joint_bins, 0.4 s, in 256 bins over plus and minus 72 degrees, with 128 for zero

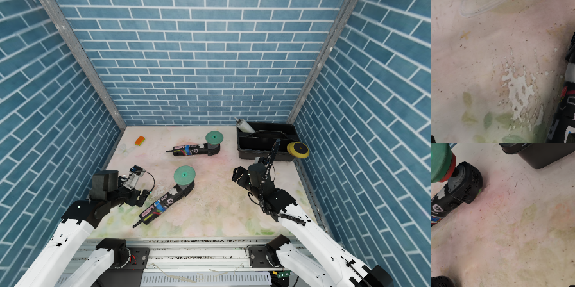R joints 27 56 38 -21 8 49, 288 -189 167, 74 22 -63, -21 -82 -53, 82. L joints -4 45 36 -40 8 20, 240 262 145, 63 -19 -75, -42 -90 -13, 93. Camera -55 -56 798, 64 -2 -77, -1 -100 1

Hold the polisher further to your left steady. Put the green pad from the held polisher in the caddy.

147 131 130 128 135 151 206 122 127 132 113 130 133 255
